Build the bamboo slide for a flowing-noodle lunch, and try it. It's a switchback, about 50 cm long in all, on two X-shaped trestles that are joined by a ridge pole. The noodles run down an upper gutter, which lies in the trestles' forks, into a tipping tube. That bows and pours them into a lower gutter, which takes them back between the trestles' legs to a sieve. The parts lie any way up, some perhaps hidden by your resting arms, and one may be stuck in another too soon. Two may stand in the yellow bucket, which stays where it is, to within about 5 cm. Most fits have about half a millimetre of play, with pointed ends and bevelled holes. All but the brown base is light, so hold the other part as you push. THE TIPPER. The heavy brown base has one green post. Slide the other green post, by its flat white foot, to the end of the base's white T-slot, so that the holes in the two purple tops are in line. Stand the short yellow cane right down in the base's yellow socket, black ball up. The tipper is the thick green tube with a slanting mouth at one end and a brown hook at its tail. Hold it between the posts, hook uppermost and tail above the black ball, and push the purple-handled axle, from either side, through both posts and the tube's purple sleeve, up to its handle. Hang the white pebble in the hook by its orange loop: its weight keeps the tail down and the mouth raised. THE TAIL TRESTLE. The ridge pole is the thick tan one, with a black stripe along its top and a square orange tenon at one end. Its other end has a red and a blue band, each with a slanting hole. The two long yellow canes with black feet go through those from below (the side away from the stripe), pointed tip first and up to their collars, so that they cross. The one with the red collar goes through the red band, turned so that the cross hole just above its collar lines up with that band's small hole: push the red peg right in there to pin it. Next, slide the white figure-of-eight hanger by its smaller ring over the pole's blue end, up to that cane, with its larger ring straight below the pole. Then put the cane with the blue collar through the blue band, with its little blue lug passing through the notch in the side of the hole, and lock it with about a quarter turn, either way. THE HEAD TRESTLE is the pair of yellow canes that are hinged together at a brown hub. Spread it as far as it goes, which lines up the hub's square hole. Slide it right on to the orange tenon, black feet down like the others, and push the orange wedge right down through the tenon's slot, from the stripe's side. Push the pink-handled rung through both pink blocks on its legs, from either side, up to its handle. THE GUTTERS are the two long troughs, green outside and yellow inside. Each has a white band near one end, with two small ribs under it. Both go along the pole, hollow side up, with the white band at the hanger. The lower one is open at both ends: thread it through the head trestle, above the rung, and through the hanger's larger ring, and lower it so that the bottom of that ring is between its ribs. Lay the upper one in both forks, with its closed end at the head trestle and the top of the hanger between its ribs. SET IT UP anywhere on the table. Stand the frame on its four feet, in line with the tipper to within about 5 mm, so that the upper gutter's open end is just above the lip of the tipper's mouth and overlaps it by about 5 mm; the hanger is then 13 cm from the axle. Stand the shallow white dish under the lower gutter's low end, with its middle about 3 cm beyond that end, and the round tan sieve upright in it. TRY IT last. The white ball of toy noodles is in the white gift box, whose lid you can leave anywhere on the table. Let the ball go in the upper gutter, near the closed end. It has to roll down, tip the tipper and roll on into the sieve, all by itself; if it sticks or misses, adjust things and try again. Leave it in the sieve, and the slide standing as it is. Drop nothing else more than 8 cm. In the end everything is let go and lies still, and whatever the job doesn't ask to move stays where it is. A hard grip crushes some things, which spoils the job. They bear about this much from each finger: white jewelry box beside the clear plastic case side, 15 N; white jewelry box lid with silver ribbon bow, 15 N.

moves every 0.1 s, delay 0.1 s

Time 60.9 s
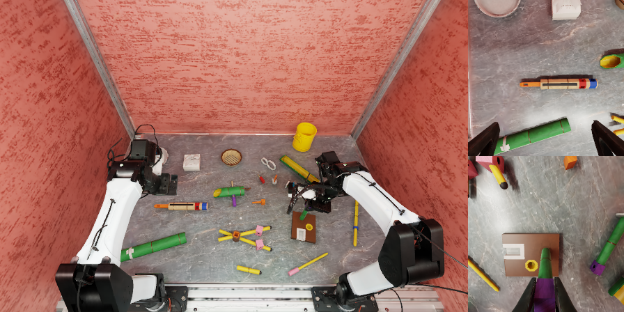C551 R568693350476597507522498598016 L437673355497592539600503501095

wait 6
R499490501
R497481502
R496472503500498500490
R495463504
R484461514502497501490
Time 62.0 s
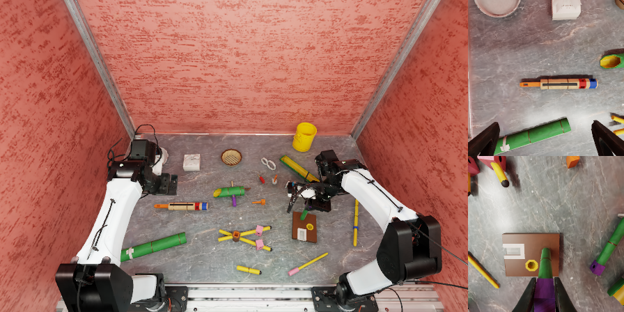C551 R568692350478598503519502598016 L437673355497592539600503501095

R472463525504495503490
R469469528505495505490
R470480526506496506490
R474486521505497506490
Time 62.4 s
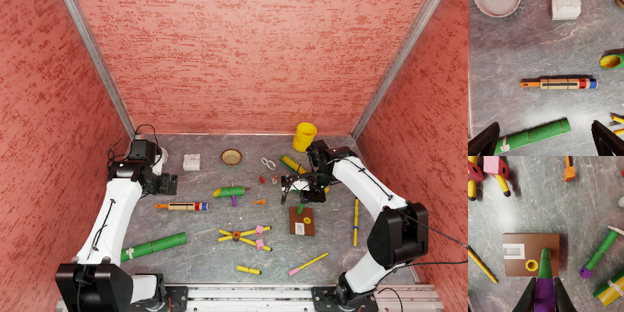C551 R563689355480598500513502599016 L437673355497592539600503501095

R480485514504499506490
R480487514505499506490
R481486515506500507490
R480485516507500507490
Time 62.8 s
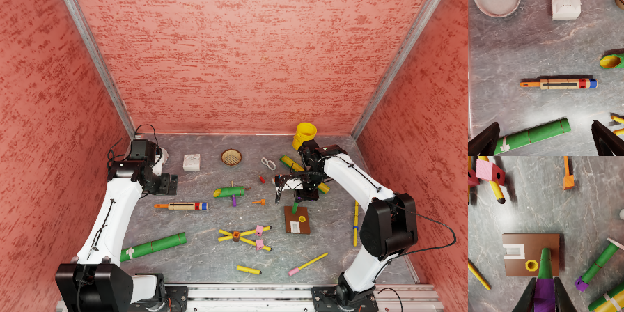C551 R559693358480598498509504600016 L437673355497592539600503501095

R481485515507500507490
R483488515506500507490
R483491514506501507490
R484494514506501507490
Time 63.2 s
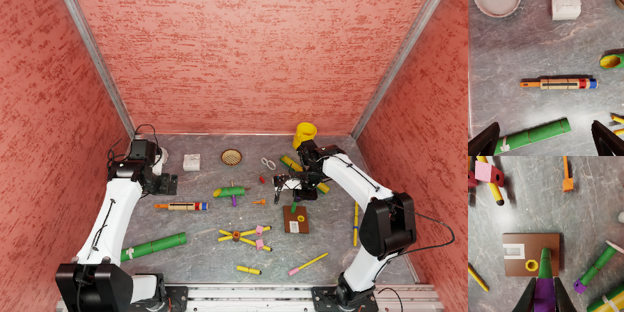C551 R558693358480598498508504600016 L437673355497592539600503501095

R484497514506501507490
R484499514506501507490
R483502514506501507490
R484501514506501507490
R484501514506501507490
R483501514505501507490
R483501514505501507490
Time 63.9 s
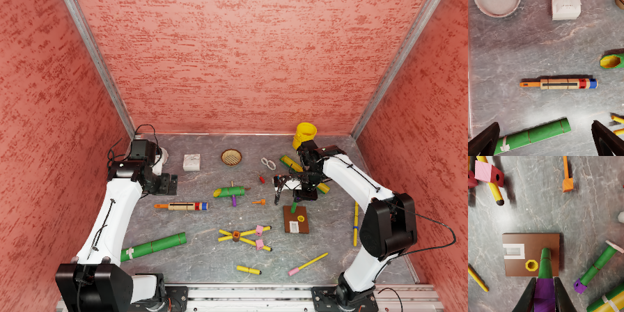C551 R558693358480598498508503600016 L437673355497592539600503501095

R483501514505501507490
R483501514505501507490
R483501514505501507490
R483501514505501507490
R483501514505501507522
R483501514505501507522
R484501515505501507518
R488500513504501505500
R494500508502502503500
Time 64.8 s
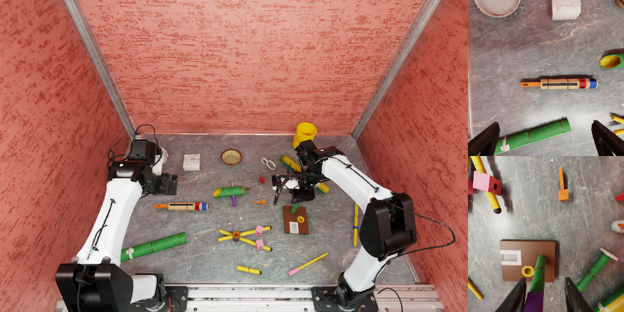C551 R555693359476597501507501600037 L437673355497592539600503501095

R495499508503502502500
R501488508503502501500
R505477508503501501500
R508466507503501501500
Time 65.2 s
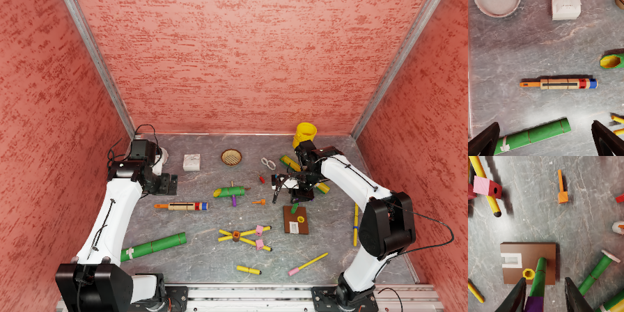C551 R555693360475597500509502600037 L437673355497592539600503501095

R511458505504500501500
R511467504504500500500
R511481495
R510492486496498497500
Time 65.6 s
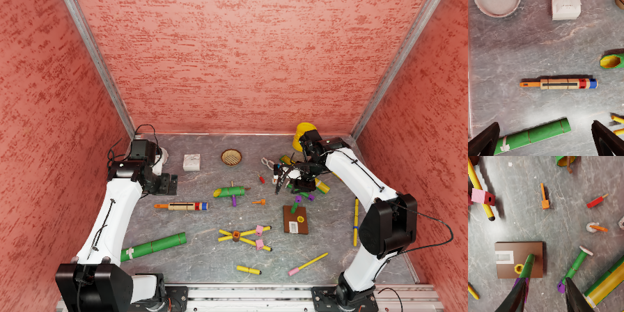C551 R555684365472596507510496599037 L437673355497592539600503501095

R509493487496498497500
R508493489497499498500
R508493490498499498500
R507494491
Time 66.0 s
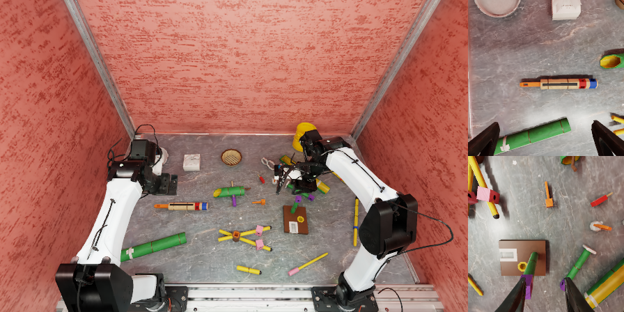C551 R555684364473596505510498600037 L437673355497592539600503501095

R506494493
R504494496
R502495499
R502497501
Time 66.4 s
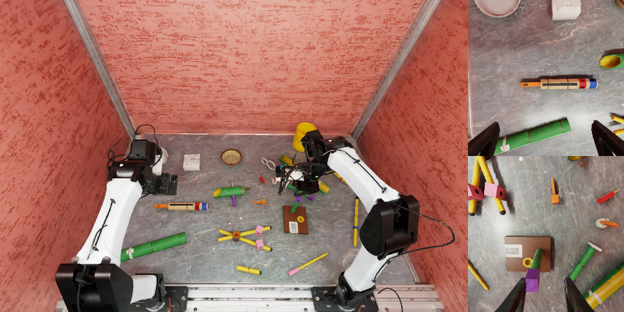C551 R557683361474596502509500600037 L437673355497592539600503501095

R501499501
hold
hold
hold
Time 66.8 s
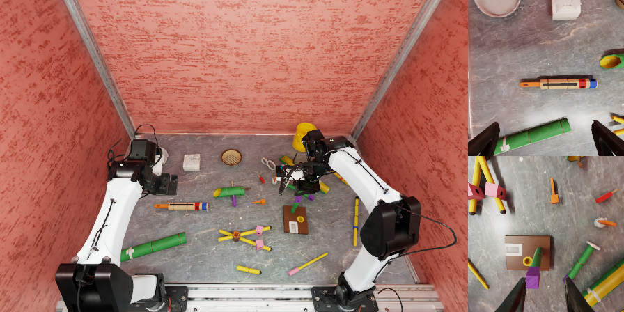C551 R557682361474596503509499600037 L437673355497592539600503501095

hold
hold
R511493501504503502500
R522486501507507504500
R531487503509511506500
